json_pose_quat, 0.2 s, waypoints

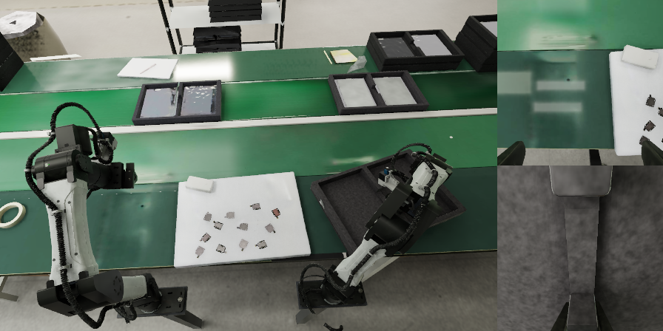R 228 -524 100, -3 1 -100, 31 -95 -2, 18. L 274 329 310, 45 1 -89, 0 -100 -1, 94. Camera -149 -43 958, 57 0 -82, -4 -100 -3
{"right": {"position": [0.228, -0.524, 0.100], "rotation": [0.008, -0.988, -0.156, 0.015], "gripper": 0.018}, "left": {"position": [0.274, 0.329, 0.310], "rotation": [0.006, -0.972, 0.003, -0.234], "gripper": 0.094}}

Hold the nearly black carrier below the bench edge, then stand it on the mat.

{"right": {"position": [0.228, -0.522, 0.108], "rotation": [0.005, -0.988, -0.156, 0.007], "gripper": 0.000}}
